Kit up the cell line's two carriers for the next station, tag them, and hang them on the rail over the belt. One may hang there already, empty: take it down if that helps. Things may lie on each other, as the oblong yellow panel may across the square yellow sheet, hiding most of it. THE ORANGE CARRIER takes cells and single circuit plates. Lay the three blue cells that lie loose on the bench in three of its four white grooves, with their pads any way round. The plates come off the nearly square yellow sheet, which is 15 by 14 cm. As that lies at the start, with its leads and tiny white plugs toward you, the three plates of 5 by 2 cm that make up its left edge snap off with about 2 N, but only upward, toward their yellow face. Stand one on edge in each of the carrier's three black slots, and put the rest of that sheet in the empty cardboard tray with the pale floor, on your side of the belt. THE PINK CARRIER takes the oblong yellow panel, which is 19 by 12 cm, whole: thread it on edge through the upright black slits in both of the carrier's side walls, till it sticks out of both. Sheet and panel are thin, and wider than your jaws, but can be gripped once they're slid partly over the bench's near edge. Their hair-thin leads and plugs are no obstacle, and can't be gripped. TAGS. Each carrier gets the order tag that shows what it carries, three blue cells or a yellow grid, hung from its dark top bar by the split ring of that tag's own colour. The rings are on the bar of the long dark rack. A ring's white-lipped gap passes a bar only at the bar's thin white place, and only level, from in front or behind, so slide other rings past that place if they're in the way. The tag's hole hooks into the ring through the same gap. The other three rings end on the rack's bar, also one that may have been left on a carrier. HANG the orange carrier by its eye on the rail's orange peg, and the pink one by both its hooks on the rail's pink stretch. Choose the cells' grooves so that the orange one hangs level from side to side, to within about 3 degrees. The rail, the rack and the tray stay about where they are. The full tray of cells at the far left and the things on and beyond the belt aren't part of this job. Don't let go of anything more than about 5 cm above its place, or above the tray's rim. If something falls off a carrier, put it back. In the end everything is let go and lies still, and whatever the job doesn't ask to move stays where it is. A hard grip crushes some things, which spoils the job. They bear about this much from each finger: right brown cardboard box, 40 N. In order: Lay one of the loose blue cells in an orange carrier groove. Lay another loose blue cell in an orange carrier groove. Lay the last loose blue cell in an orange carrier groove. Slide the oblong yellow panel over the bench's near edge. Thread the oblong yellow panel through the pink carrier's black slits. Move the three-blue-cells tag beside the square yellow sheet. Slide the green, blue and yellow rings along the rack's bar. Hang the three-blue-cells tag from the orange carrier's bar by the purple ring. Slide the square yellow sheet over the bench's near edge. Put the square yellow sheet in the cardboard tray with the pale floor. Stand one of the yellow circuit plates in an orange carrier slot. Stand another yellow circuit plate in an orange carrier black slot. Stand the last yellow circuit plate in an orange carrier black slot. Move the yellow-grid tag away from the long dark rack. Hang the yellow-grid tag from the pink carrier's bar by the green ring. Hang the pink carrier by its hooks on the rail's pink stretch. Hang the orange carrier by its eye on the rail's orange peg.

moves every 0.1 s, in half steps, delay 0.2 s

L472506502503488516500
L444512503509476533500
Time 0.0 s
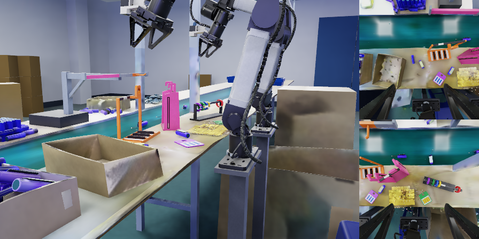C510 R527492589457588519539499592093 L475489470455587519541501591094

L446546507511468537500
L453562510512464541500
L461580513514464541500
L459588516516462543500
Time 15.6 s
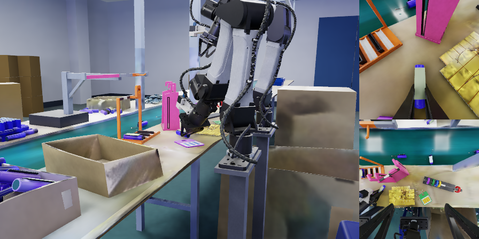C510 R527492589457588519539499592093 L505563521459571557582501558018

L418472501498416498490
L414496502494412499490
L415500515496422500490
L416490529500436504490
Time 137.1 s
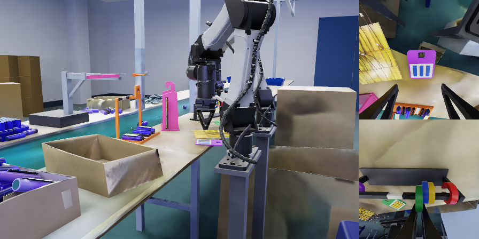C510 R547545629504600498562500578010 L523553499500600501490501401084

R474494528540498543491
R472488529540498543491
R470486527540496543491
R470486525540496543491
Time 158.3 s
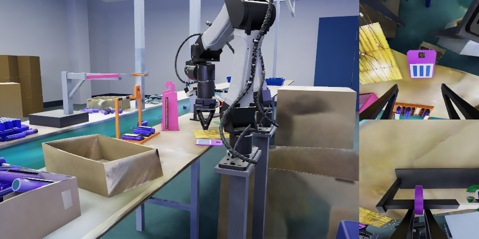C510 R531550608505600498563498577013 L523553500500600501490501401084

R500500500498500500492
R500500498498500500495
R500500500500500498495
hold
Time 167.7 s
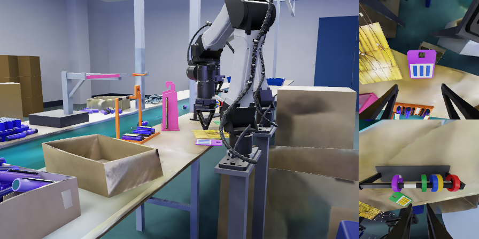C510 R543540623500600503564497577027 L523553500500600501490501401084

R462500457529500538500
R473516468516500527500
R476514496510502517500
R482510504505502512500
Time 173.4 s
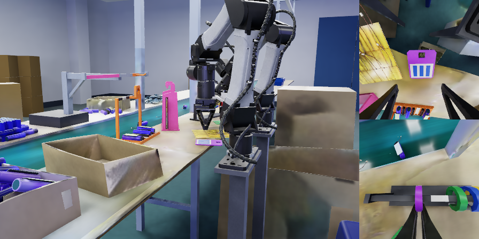C510 R536551614447574542564501577009 L523553500500600501490501401084

R516486523513496509491
R516484527511498507491
R519486528508500505491
R510488521506498503491
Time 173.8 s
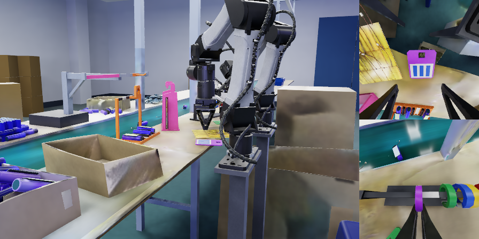C510 R539550618445570545564501577009 L523553500500600501490501401084

R501486514508498503491
R495488506506496503491
R494488505506496503491
R494488505506496503491
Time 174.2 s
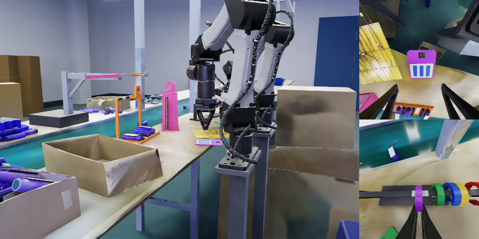C510 R541551620445570546565501576009 L523553500500600501490501401084

R495488506506498503491
R497488506506498503491
R497488506506498503491
R498490504
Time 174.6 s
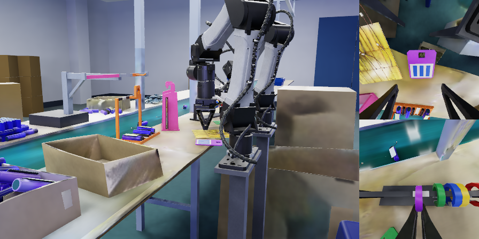C510 R541550620444569546564501577009 L523553500500600501490501401084

R498492502
R500496502
hold
hold
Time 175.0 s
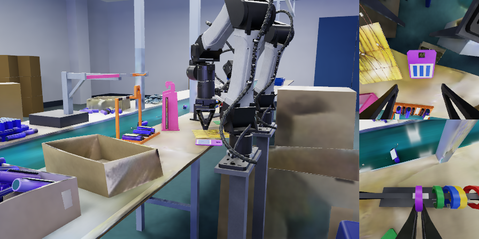C510 R540549620443568547563500577009 L523553500500600501490501401084

hold
hold
R502502498
hold
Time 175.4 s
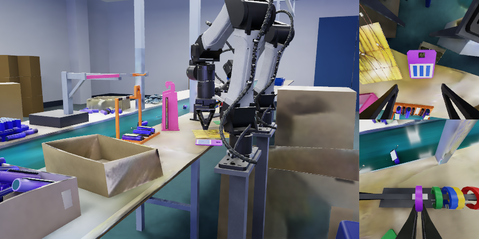C510 R540549621443567547564500577009 L523553500500600501490501401084

R500502498
R500504496
R500504498
R504506496498502498491
R507508493
R507508493
R507510493
R507510493
R509510493
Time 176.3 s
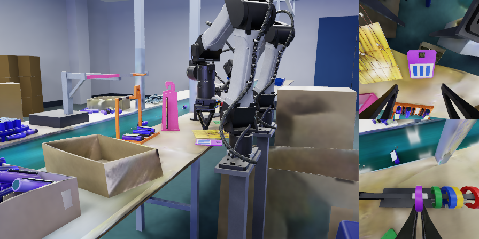C510 R540548620443567548564500577009 L523553500500600501490501401084

R511510491
R511508491498504498491
R511510487
R511510487
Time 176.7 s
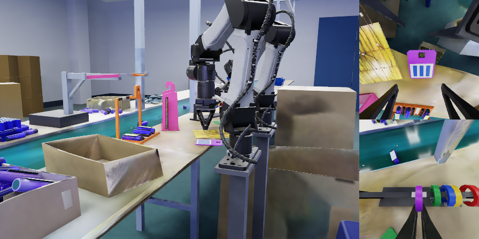C510 R541548620443567548564499577009 L523553500500600501490501401084

R511512489
R511512489
R511512491
R511512491
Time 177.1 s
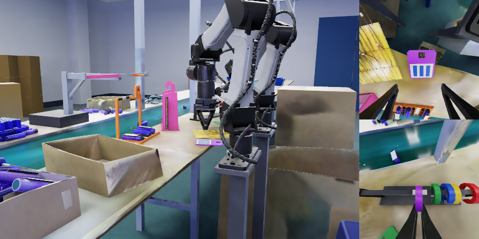C510 R542548619443566549564499577009 L523553500500600501490501401084

R509512491
R509514491
R509514491
R509514491
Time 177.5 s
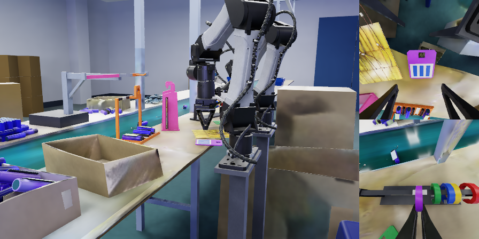C510 R542548619443566549564499576009 L523553500500600501490501401084

R509512493
R507514493
R504508496
R500504498
R500504498
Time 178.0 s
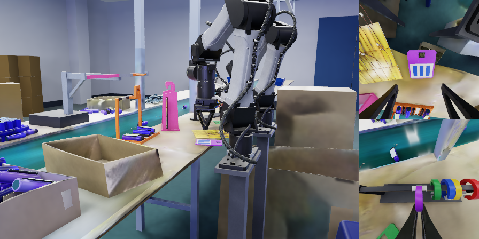C510 R543549618444567548565500576009 L523553500500600501490501401084

hold
R502504498
R502504500
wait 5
R504502498500502500491
R508502495
R509504491502504500491
R509504489
R509504491
R509502491500502502491
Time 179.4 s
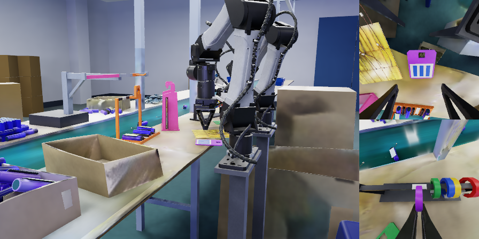C510 R544549617444567550566499575010 L523553500500600501490501401084

R511502491
R511500489502504504491
R508488495506504505491
R506480499511502507491
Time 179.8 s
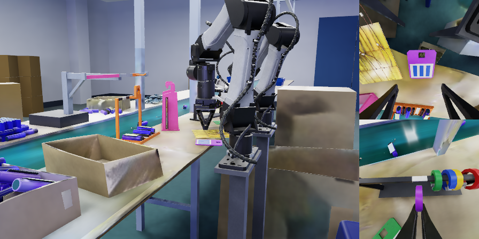C510 R546552615447569549567500574010 L523553500500600501490501401084

R503478506511502507491
R499480510509500507491
R493482511506500505491
R493480511506500505491
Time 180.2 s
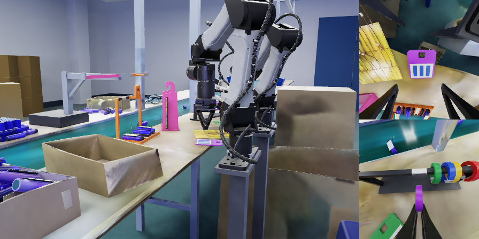C510 R548552613447568551568499573010 L523553500500600501490501401084

R491480511506498505491
R491480511507498507491
R491480511509498507491
R491480511509498507491
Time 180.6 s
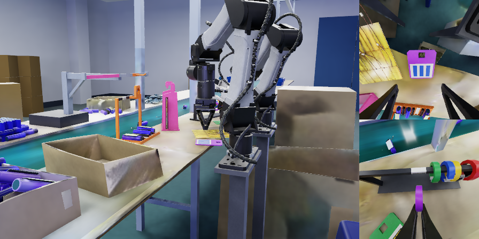C510 R548552613448568551569498573010 L523553500500600501490501401084

R493482509506498505491
R495486506504500504491
R496492504
R498494504
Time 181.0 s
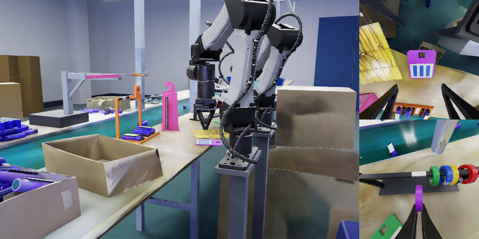C510 R548551614446566552568498573010 L523553500500600501490501401084

R498496504
R498496502
hold
hold
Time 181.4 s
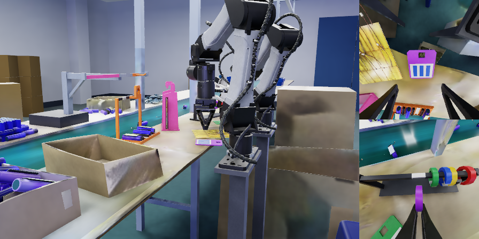C510 R548550614446565553568498573010 L523553500500600501490501400084

R523510466488498497491 L500488498504470496500
R544520432475498492491 L500478496507442489500
R550520401473502490491 L490462497515416487500
R540528378469502487491 L482446502521406488500
R520528366475498486491 L476438506525400488500
R510530363479498484491 L477436508527398488500
